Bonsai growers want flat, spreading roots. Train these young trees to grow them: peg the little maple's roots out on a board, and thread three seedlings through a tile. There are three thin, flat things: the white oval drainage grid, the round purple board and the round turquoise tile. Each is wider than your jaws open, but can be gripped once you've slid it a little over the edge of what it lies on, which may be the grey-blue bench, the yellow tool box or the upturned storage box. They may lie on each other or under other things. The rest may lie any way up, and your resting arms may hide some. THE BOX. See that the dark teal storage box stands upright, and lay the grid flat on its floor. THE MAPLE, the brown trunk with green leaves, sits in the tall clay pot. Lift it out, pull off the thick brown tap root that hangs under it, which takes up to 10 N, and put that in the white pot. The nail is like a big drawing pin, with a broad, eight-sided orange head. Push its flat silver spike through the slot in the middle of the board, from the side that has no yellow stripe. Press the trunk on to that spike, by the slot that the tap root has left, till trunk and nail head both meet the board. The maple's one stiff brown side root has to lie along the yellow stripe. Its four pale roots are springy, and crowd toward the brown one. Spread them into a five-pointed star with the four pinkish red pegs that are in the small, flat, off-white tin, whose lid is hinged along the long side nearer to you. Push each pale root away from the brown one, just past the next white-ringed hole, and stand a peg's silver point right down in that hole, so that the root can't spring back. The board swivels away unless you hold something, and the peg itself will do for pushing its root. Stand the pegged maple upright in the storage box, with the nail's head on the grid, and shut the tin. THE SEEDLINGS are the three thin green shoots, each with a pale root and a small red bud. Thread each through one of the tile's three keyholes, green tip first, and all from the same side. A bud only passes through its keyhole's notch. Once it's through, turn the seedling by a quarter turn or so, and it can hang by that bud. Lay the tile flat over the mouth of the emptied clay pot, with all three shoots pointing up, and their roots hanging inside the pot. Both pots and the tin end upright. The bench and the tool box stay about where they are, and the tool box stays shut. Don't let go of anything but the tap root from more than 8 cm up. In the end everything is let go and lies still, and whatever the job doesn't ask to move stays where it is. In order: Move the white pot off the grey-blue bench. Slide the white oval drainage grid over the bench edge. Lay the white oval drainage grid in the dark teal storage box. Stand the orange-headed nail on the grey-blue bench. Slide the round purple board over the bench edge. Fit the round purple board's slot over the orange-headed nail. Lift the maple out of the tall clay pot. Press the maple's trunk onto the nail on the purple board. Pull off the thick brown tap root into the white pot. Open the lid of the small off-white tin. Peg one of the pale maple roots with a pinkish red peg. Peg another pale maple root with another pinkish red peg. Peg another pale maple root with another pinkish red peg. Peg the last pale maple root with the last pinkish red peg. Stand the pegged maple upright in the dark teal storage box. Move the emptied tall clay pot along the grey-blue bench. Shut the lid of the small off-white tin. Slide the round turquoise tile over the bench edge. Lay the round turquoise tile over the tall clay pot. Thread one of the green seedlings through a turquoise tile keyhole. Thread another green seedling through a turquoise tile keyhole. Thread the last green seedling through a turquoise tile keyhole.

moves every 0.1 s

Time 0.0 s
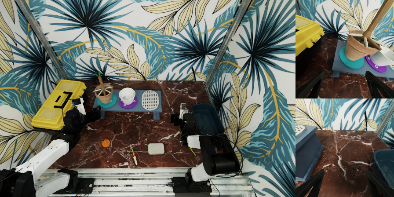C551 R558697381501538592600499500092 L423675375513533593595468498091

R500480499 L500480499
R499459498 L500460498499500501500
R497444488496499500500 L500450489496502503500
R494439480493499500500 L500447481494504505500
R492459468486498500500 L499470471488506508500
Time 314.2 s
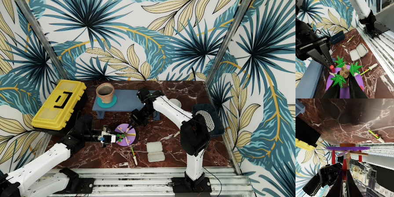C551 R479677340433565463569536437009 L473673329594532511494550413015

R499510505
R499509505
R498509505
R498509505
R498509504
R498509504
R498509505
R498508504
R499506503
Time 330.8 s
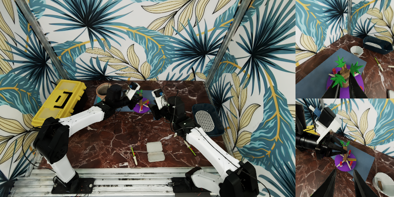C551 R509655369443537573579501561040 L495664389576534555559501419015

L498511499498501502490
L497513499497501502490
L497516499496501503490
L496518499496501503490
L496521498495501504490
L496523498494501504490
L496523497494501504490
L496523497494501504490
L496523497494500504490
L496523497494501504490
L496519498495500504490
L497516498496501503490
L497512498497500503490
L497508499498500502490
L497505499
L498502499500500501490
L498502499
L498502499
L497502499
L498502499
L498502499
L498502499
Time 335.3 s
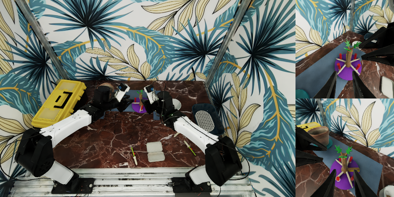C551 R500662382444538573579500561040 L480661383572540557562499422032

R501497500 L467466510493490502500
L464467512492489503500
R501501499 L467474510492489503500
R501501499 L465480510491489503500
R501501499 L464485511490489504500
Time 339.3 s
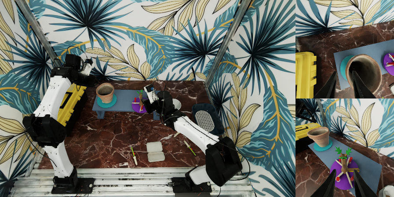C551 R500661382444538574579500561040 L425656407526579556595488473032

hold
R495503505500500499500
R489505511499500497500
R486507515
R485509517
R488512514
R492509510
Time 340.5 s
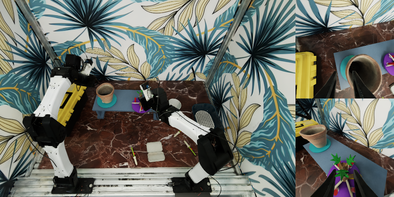C551 R495665388445541573580499561040 L425656407526579556595488473032

R490502510
R492501508
R494500506
R494499506
R494499506
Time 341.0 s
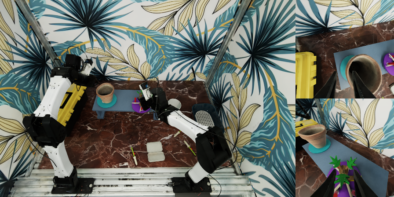C551 R494665389445541573580499561040 L425656407526579556595488473032

R494500505
R495501504
R497501502
R499499502
hold
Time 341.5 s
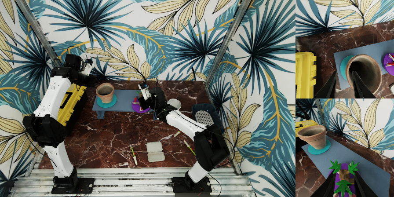C551 R493666390445540573579499561040 L425656407526579556595488473032

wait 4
R500502499
hold
hold
R500502499
R500502499499501500461
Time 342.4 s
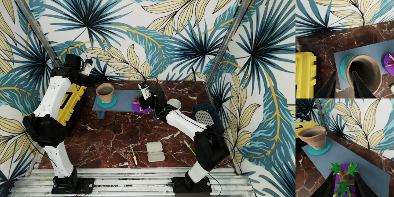C551 R493665391445539573580498561029 L425656407526579556595488473032

R500502499499501500461
R500502499499500500483
R500502499499500500486
R500502499499500500486
R500502499499500500486
R500494499
R500486499
R500479499
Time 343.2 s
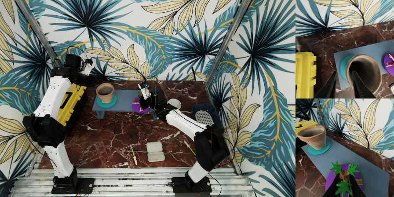C551 R493665390446541573580498560016 L425656407526579556595488473032

R500473499
R512470499502503501490
R525470498504506502490
R539470496504510502490
R548467494506512503490
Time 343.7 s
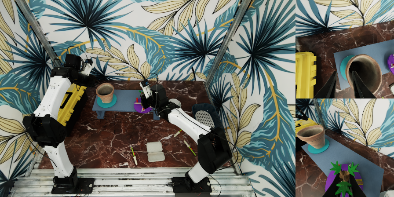C551 R498662389449544574582499557016 L425656407526579556595488473032

R546471496505512503490
R546478496505512503490
R545484495504512502490
R550488493503513502490
R538485495504510502490
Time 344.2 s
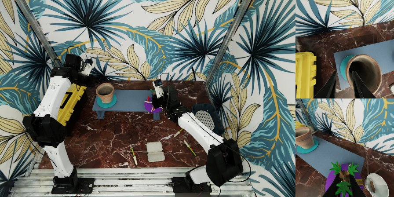C551 R515659388461544581590499544016 L425656407526579556595488473032

R538483495505510502490
R540484495505511502490
R548487494504513502490
R538486495505510502490
R537486494505510502490
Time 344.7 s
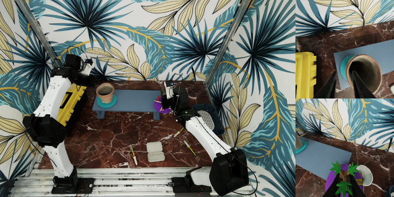C551 R529658387471543586595499532016 L425656407526579556595488473032

R539488494505510502490
R547490493505512502490
R536489494505509501490
R534489494505509501490
R536490494505509501490
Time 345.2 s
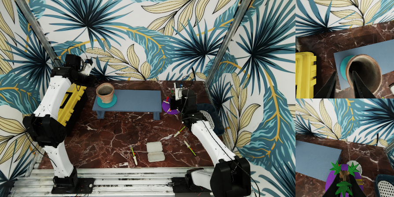C551 R543659385482543589598499520016 L425656407526579556595488473032

R545493492505511501490
R536491494506509501490
R533490494506508501490
R534490494507508501490
R542491494507510501490
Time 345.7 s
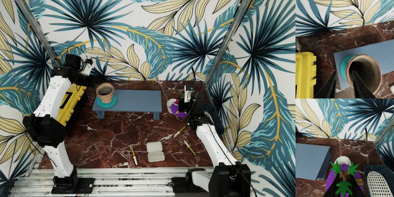C551 R558663383495545589600499506016 L425656407526579556595488473032

R533488495508508501490
R531487496509507500490
R532488496509508500490
R540490496509509500490
R532487497509508499490
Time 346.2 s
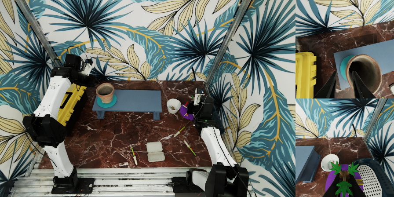C551 R574667381507546589600500492016 L425656407526579556595488473032

R530487498509507499490
R532490498509507499490
R539494497509509499490
R532493498508507498490
R530496499507507498490
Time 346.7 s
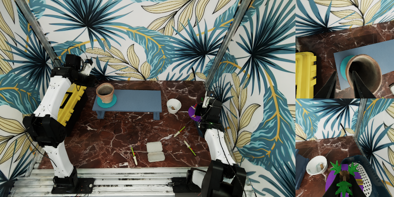C551 R586669379518544588598501480016 L425656407526579556595488473032

R530497500507506498490
R535499499507508498490
R531498499507507498490
R524496500507505498490
R520493500507504497490
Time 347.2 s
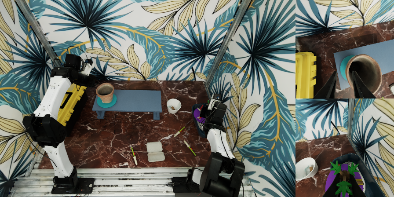C551 R597674378526544586596501471016 L425656407526579556595488473032

R518493501507503497490
R516493501507503497490
R513493501507502497490
R512492500506502497490
R511491500506501497490
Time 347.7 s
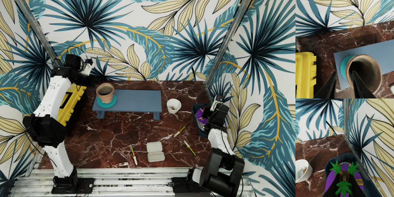C551 R602677377530543585594501467016 L425656407526579556595488473032

R512491500506501497490
R511492501506501497490
R508492501506501498490
R505490501506500498490
R504488501506500497490
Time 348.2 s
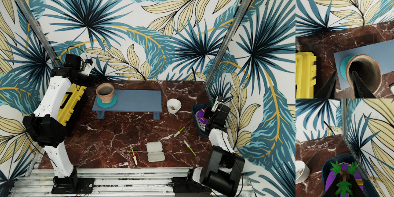C551 R604678377531543585594501465016 L425656407526579556595488473032

R504488501506500497490
R504488500505500497490
R504489500505500498490
R503490500504500498490
R501491500504500498490
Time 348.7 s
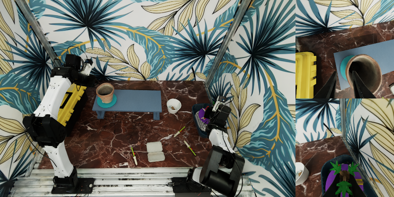C551 R605676377532540586594501465016 L425656407526579556595488473032

R500493500503499499490
R499494500
R500494500
R500495500
R500497500
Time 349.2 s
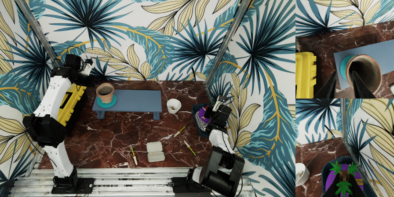C551 R605675377531538587594501466016 L425656407526579556595488473032

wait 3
R500506500499500499490
R500513500499499498490
R500522500
R500532500
R500538502
